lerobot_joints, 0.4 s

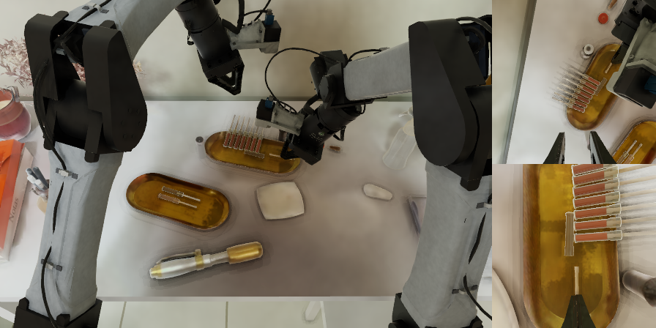R joints 10 115 71 -31 -25 -60, 385 -88 22, 15 46 -88, 96 -28 1, 2. L joints -20 134 137 -82 16 55, 446 21 155, 7 -32 -94, -97 -24 1, 25. Camera -81 -2 573, 62 0 -78, 0 -100 0
{"right_j1.pos": 10.1, "right_j2.pos": 114.6, "right_j3.pos": 70.6, "right_j4.pos": -31.5, "right_j5.pos": -25.2, "right_j6.pos": -60.1, "right_grip.pos": 2, "left_j1.pos": -19.5, "left_j2.pos": 134.5, "left_j3.pos": 137.2, "left_j4.pos": -82.1, "left_j5.pos": 16.2, "left_j6.pos": 54.9, "left_grip.pos": 27}

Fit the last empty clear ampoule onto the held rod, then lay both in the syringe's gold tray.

{"right_j1.pos": 7.3, "right_j2.pos": 99.3, "right_j3.pos": 60.0, "right_j4.pos": -21.4, "right_j5.pos": -28.3, "right_j6.pos": -66.7, "right_grip.pos": 0, "left_j1.pos": -20.9, "left_j2.pos": 132.1, "left_j3.pos": 126.8, "left_j4.pos": -75.4, "left_j5.pos": 17.5, "left_j6.pos": 63.5, "left_grip.pos": 29}
